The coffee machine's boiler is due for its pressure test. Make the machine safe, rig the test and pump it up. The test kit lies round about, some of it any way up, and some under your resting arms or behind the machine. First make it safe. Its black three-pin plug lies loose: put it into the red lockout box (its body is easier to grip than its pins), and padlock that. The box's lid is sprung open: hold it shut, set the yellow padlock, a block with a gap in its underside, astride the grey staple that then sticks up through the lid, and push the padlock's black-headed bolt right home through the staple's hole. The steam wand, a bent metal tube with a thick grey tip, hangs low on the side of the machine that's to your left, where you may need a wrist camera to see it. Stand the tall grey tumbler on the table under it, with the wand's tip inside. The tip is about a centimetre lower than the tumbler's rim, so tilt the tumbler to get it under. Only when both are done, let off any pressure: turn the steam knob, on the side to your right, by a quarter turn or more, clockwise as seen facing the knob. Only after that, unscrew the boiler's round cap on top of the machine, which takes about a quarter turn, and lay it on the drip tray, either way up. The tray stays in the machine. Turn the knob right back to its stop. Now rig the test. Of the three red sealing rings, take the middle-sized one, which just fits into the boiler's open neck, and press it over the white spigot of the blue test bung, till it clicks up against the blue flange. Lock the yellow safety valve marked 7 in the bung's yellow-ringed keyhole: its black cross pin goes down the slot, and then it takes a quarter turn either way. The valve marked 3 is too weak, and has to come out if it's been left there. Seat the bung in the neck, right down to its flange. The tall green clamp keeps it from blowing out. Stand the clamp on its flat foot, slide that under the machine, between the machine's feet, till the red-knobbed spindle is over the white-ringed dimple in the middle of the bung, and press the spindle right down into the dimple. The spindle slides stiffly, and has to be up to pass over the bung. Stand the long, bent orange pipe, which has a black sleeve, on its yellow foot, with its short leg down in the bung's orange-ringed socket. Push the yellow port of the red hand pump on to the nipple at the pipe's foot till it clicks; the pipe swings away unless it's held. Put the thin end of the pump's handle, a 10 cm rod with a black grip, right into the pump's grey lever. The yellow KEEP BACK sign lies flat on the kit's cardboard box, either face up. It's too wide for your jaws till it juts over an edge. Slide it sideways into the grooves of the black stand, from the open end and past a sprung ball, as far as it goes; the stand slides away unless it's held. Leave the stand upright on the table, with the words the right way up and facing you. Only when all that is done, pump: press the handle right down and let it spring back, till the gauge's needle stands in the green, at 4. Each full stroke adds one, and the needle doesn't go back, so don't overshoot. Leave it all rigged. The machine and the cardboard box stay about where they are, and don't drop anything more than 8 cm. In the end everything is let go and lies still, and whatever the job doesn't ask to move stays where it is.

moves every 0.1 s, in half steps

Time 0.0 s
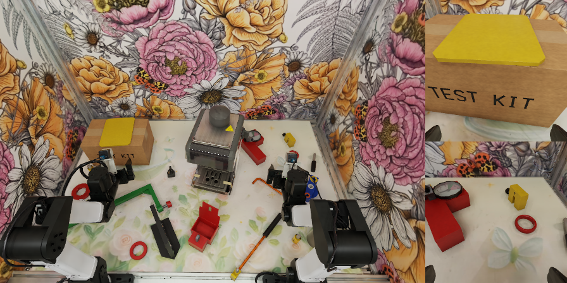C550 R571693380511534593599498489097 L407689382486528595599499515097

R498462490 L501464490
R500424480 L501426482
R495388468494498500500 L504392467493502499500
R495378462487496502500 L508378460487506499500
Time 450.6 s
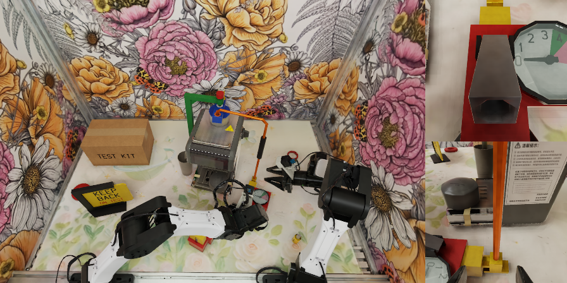C550 R552696372410530531533499595044 L532713345527571565593497464045

R507490493498502493500
R507492493
R503496494
R501502496
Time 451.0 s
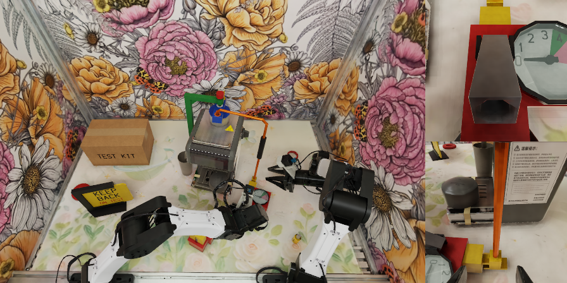C550 R553694372411532532533498594044 L532713345527571565593498464045

R498504496
R498504496
hold
hold
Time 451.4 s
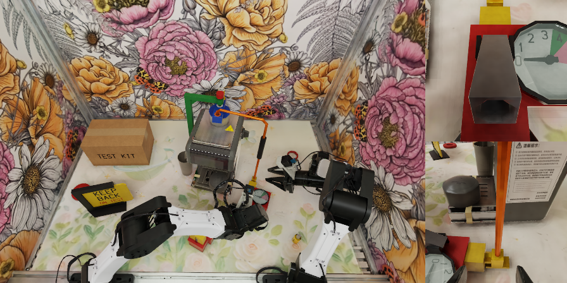C550 R553695371411533532533499594044 L532713345527571565593498464045

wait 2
L497502494503500503490
L493502490504500504490
L491502492504500504490
L493502493
L494502494
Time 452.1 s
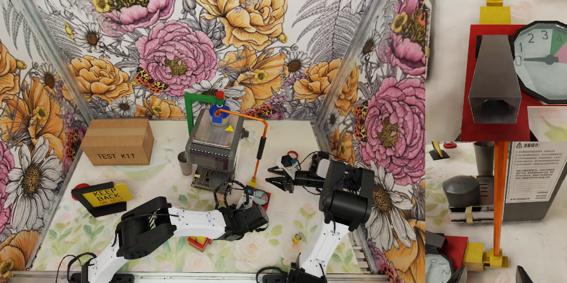C550 R553695371411533532533499594044 L531713344526571566593499464045

L494502497
L494502497
L494502497
L494502497
L494502497
hold
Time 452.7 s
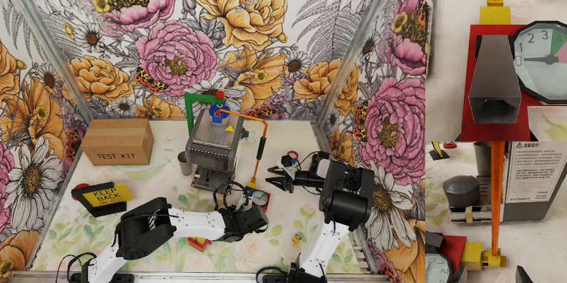C550 R553695371411533532533499594044 L531713344526570566593499465045

hold
hold
hold
L499500501501500501522
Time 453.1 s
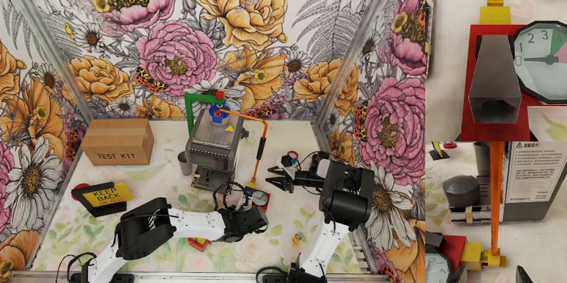C550 R553695371411533532533499594044 L531714344526570566593499465045

L499500501501500501522
L499500501501500501520
hold
hold
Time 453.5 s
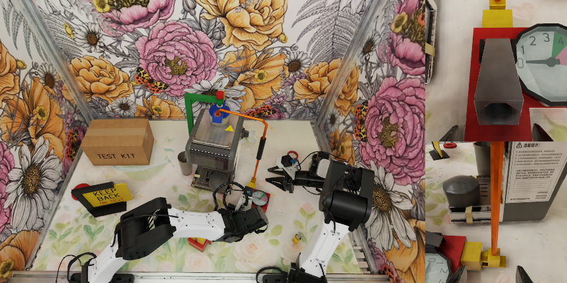C550 R553695371411533532533499594044 L530713344525570567594500465065

L503502497
L501502499
L501502499
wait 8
R514490497497516500500 L492482479
R527480492496530499500 L485460461
R527478495497528497500 L486460462
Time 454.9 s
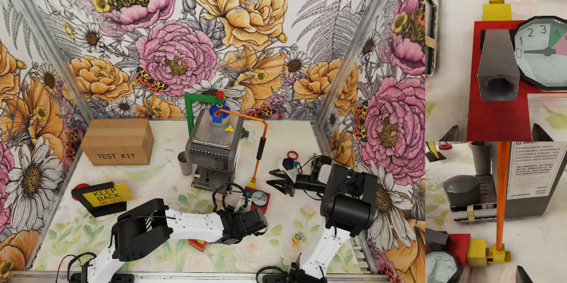C550 R554694368413533538540501592044 L529711340526570566593500463065

R535468506500536494500 L487452465501502499500
R541474512496542493500 L480456475503504497500
R548484502491552495500 L467462488507516496500
R555482509493556493500 L468458502511528488500
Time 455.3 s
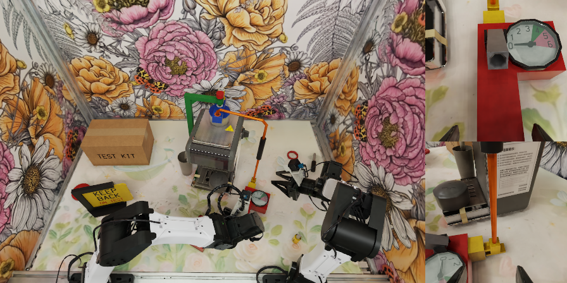C550 R559690365422534553557502582044 L525704335530570565591499458065

R558488517496558493500 L480454512514540483500
R560496521497560494500 L496446524515546476500
R560508524501560496500 L506444531518550473464
R560512527504562496500 L509444528519554471464
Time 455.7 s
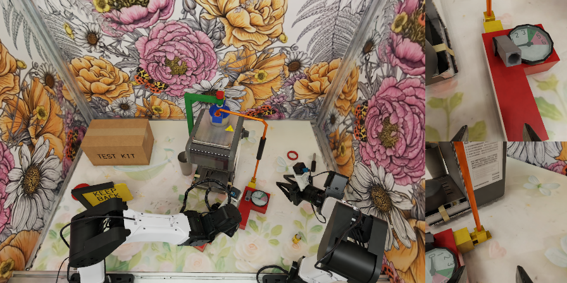C550 R564692364438537569576505565044 L519699337548565560581495441040

R564510531508562497500 L510448521521556470481
R569502533513564495500 L512450517521558470500
R573488537517566494500 L510452515522558468500
R574480535518566493500 L510454515522558468500
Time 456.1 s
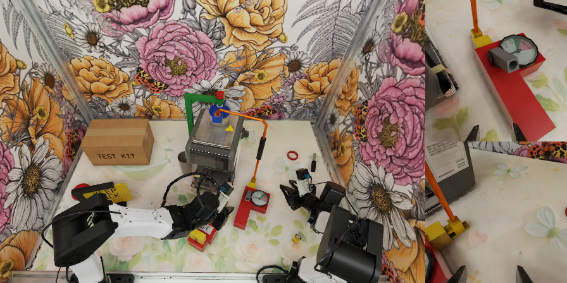C550 R571698364459539582590506542044 L515696341567556549564491424030

R576470537520566491500 L507460513522560468500
R577464535517566491500 L507462510522560468500
R579468542514564491500 L506468506523562467500
R583474546511562491500 L503478503525562468500
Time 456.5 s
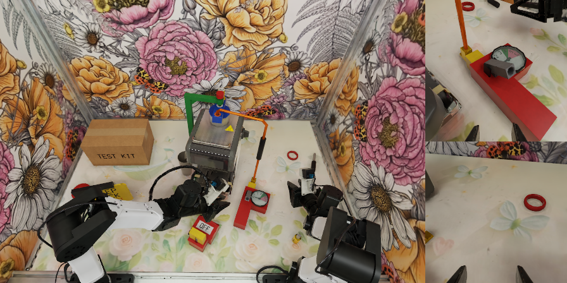C550 R579698367484538591599503516044 L513693345583544535543490410030

R590490556507558493500 L500490500522560471500
R595504563501556496500 L497504497521558476500
R585496562504546496500 L500504492517550480500
R582494565506540494500 L500502492517546480500
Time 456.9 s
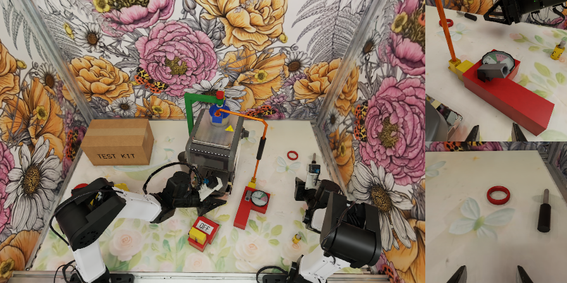C550 R590703373503543590600503495044 L511695346592534517521493403030

R579498565503538494500 L498500493517542480500
R578508569500536494500 L496500499515540481500
R565502554501530496500 L499496501514532483500
R555506544500526497500 L504490501511524486500
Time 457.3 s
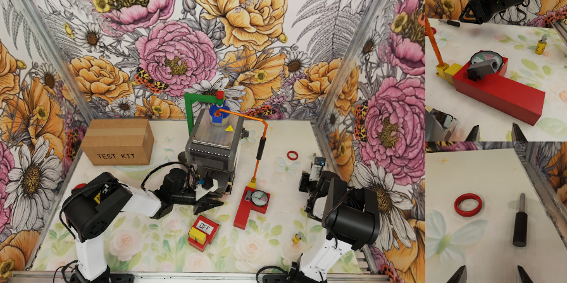C550 R599705381515545588599502483044 L509696346596529504506495400030

R547510537497524497500 L508490500510516487500
R547512537497522497500 L507494501508512491500
R543510533497522497500 L506498506507508493500
R537506528499520499500 L506500508506506494500
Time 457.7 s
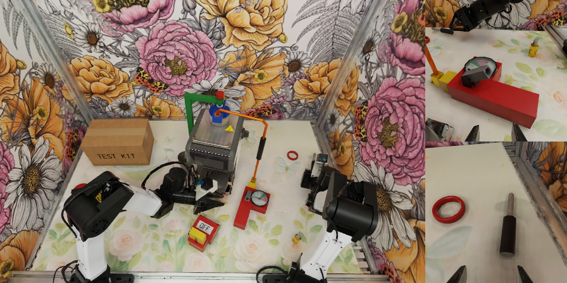C550 R604708385520549585597501477044 L510695345597526500501497400030

R533504523500518497500 L503500508504504496500
R529502522501516499500 L500500506
R529502522501514499500 L500498503
R527502523501514499500
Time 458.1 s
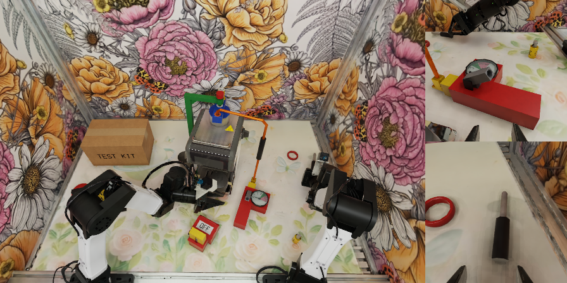C550 R606710387522551583596501473044 L510695346597524499499499400030

R527500523503514497500
R523500519503514497500
R522498515503512497500
R519494512504512496500
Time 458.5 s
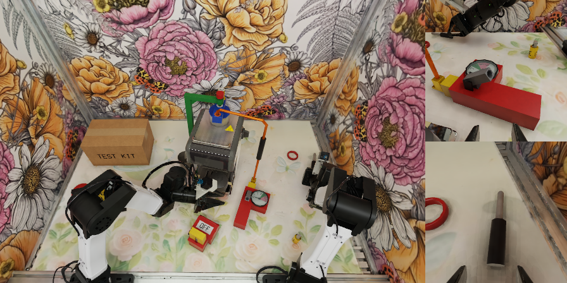C550 R607711388524552582596501472044 L510695346597524499499499400030

R517492514504510496500
R516492515504510496500
R517490514506510497500
R513490512506508497500
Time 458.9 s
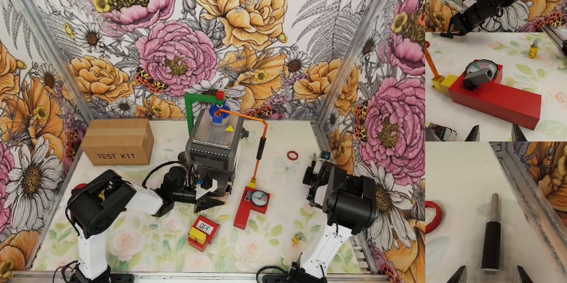C550 R609711389527552581595500469044 L510695346597524499499499400030

R506492508506506497500
R503492508
R500490508
R500490506
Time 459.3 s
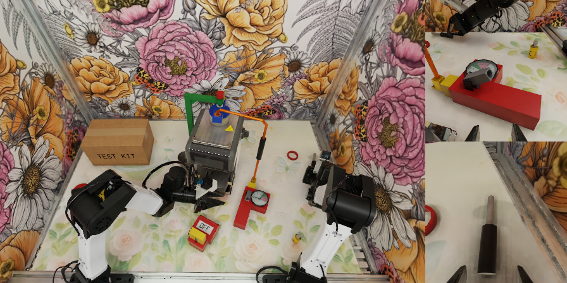C550 R610711389529550581594500466044 L510695346597524499499499400030

R499492504
R499496501
hold
hold
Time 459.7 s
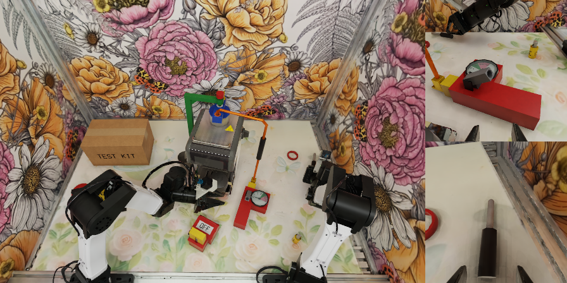C550 R610710390529549582594500466044 L510695346597524499499499400030

hold
R499510516
R501518528499498501500
R502522532
R505524527
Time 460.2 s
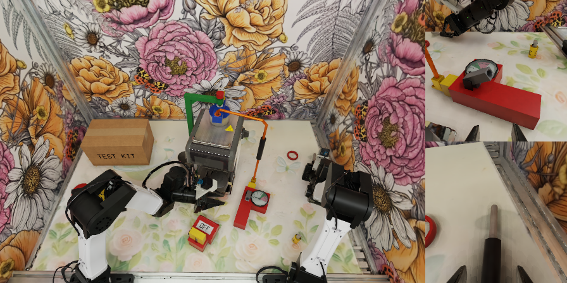C550 R610712394528549582595500467044 L510695346597524499499499400030

R506520520
R505518518
R505514515
R503514514
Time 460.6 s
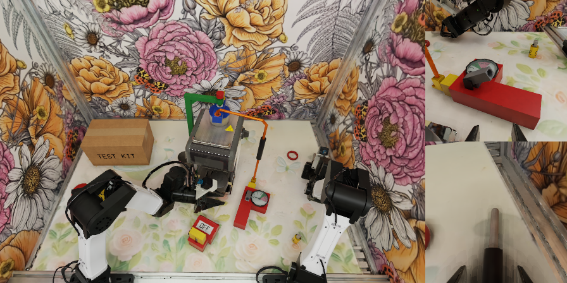C550 R611714397528549582595500468044 L510695346597524499499499400030

R506514514
R504512510
R503510508
R502510507
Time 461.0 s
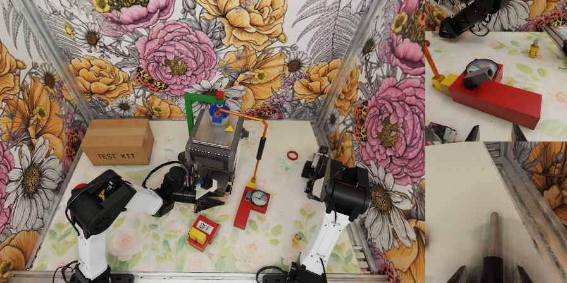C550 R612715399528549582595500468044 L510695346597524499499499400030

R502510504
R501510501
R501510499
R501510499
R501508499
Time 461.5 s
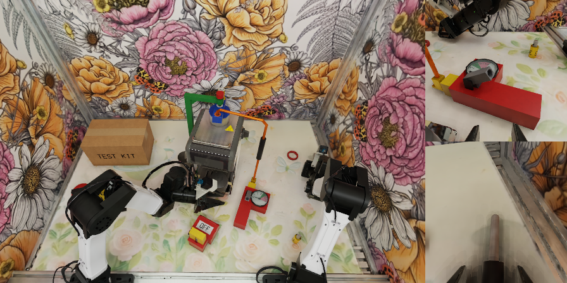C550 R612715400528549582595500468044 L510695346597524499499499400030

R500510497
R500508497
R501504499
hold
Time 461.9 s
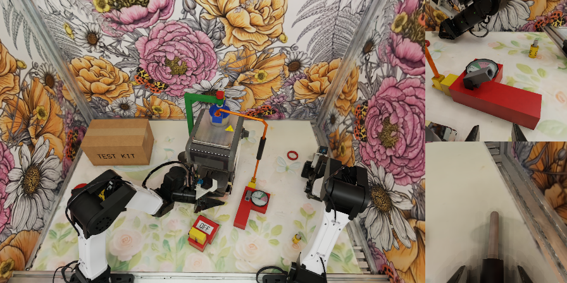C550 R612716399528550582595500467044 L510695346597524499499499400030

hold
R500500500500500500460
R500500500500500500460
R500502500500500500478
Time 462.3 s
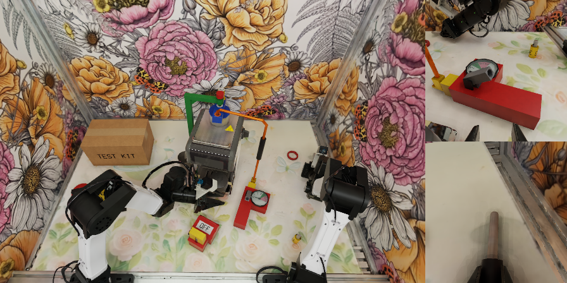C550 R612716399528550582595500467018 L510695346597524499499499400030

R500500500500500500483
R500500500500500500483
R500500500500500500483
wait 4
R497462494
R493424490
R475406462496500502490
R458396437494500503490
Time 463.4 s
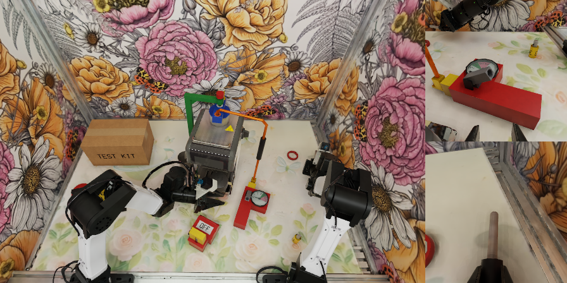C550 R610707398529549582594500467018 L510695346597524499499499400030

R445424419490500504490
R443460412483500506490
R452484420482500507490
R452488420480502506490
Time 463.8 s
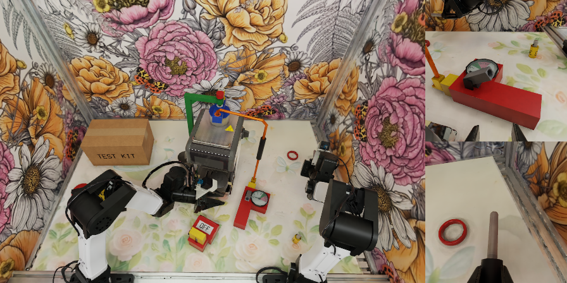C550 R602696387527552581595500468018 L510695346597524499499499400030

R450482419482502507490
R452480426483502506490
R449482423483502506490
R446490420480504506490
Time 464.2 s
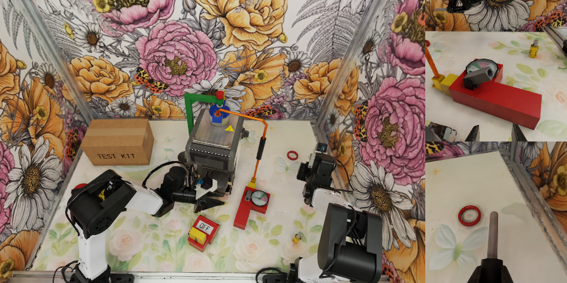C550 R594690379526556579595501469018 L510695346597524499499499400030

R445498419480504506490
R445500419479504508490
R443502418477506506490
R443506418477506506490
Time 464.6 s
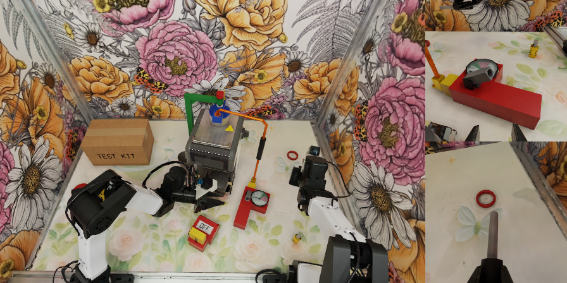C550 R584686370523560576595501470018 L510695346597524499499499400030

R440506415477506506490
R444510413475508506490
R447512416475508506490
R449508418476510505490
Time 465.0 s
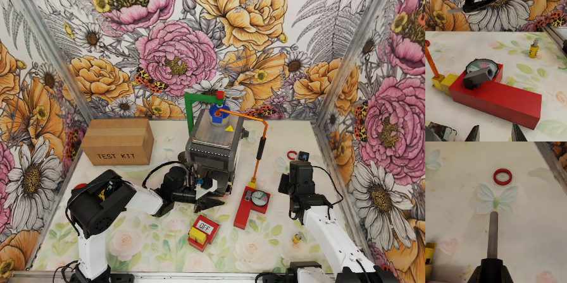C550 R572685360520567571596502471018 L510695346597524499499499400030

R449496420477512503490
R453486427482512502490
R457484426483512503490
R460488423482514502490
